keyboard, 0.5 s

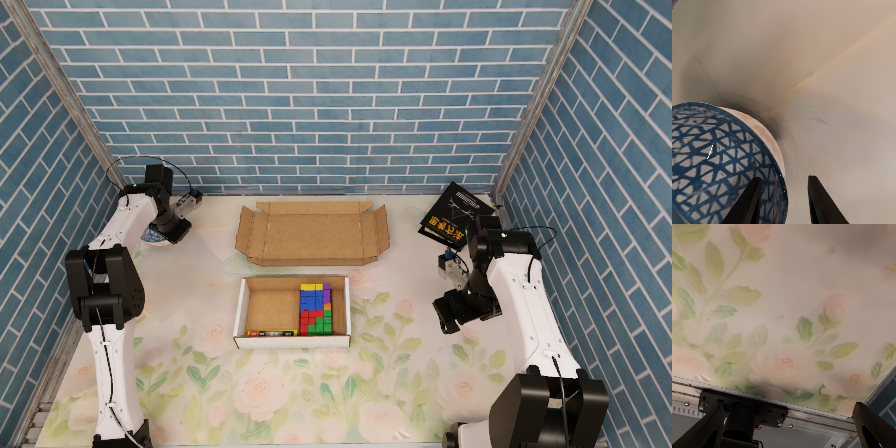R 260 726 352, 0 100 -1, 94 0 35, 88. L -433 839 662, -14 94 32, 83 29 -47, 34. Camera 895, 0 77 64, 100 0 0

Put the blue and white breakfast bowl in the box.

R> x1 L> d1
